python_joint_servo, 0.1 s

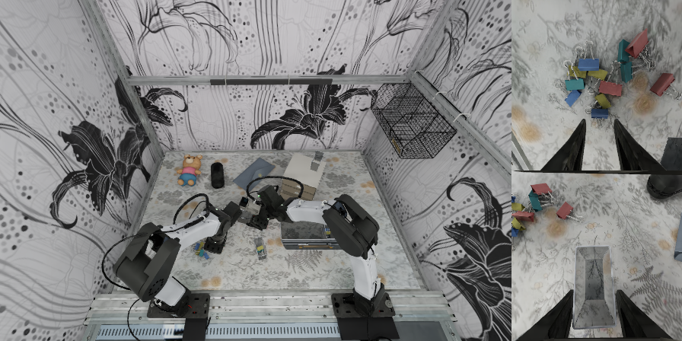R joints 43 119 71 -5 -18 -22, 323 72 33, 20 61 -76, 95 -31 1, 56. L joints -33 89 47 -51 -11 -113, 205 214 40, 9 22 -97, 98 -20 4, 37. Camera -123 51 882, 64 0 -76, -1 -100 0
right.servo_j([0.752, 2.078, 1.240, -0.095, -0.313, -0.390])
right.gripper.move(0.056)
left.servo_j([-0.582, 1.545, 0.812, -0.885, -0.195, -1.965])
left.gripper.move(0.037)

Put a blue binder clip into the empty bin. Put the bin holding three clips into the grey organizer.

right.servo_j([0.866, 1.784, 1.215, -0.471, 0.156, -0.025])
